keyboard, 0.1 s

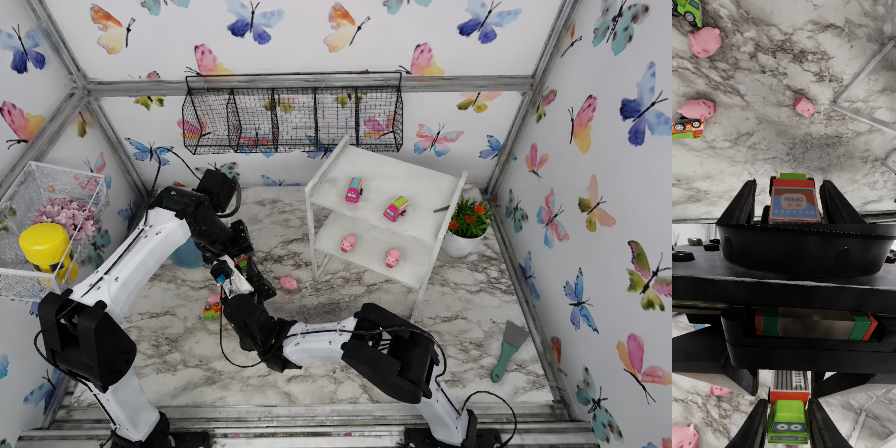R -207 698 450, -28 8 96, 89 -35 29, 27. L -218 695 477, 22 95 22, 91 -28 31, 44. Camera 893, 0 77 63, 100 0 0

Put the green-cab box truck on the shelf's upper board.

R> d1 r1 s2 x3 L> a1 r3
